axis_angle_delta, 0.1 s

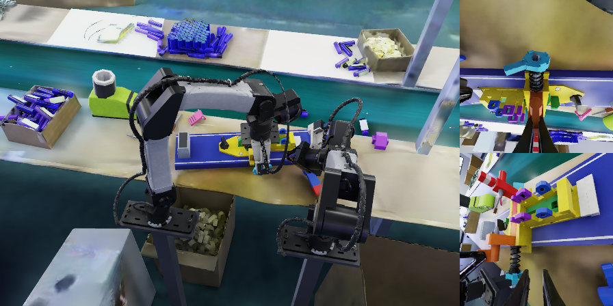R 222 -116 83, 47 66 -58, 17 -72 -67, 18. L 219 -21 117, 34 5 -94, -24 97 -4, 7. Camera -579 -89 970, 66 12 -74, 19 -98 0

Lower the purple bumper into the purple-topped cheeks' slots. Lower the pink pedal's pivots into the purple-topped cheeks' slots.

right position: 0.0 0.0 0.0; rotation: -0.23 -0.96 0.18 0.1; gripper: 1.8
left position: 0.3 0.5 0.1; rotation: -0.94 -0.33 0.04 12.1; gripper: 0.0
